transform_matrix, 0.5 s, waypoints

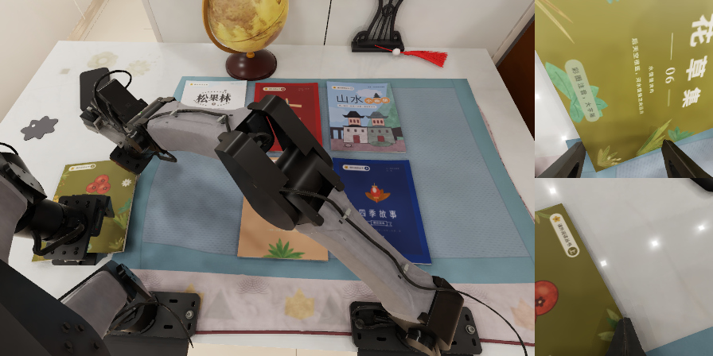R 321 336 15, 26 59 -76, 94 -35 5, 0. L 127 327 30, 20 -2 -98, 98 2 20, 72. Camera -45 -5 545, 51 5 -86, 5 -100 -2
right matrix: 0.240 0.936 0.258 0.321 0.726 -0.349 0.593 0.336 0.645 0.045 -0.763 0.015; gripper: 0.000
left matrix: -0.011 0.979 0.204 0.127 1.000 0.016 -0.019 0.327 -0.022 0.203 -0.979 0.030; gripper: 0.072

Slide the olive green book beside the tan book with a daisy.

right matrix: 0.237 0.950 0.204 0.328 0.725 -0.313 0.613 0.344 0.646 0.002 -0.763 0.026; gripper: 0.001
left matrix: -0.032 0.983 0.180 0.103 0.999 0.029 0.018 0.329 0.013 0.180 -0.984 0.021; gripper: 0.070
